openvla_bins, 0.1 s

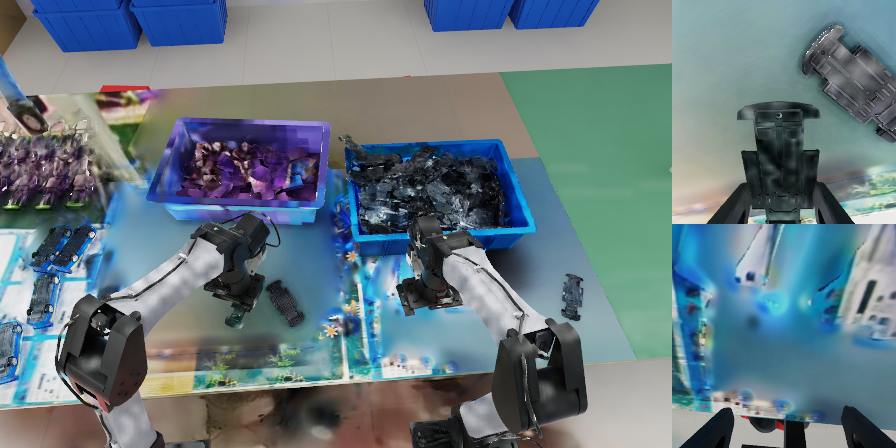R 191 179 890, 0 55 83, 98 -17 11, 75. L -208 169 916, -4 54 84, 95 28 -14, 45. Camera 932, -1 -56 -83

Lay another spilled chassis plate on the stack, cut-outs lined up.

151 128 130 128 138 142 204 137 128 134 128 108 94 96
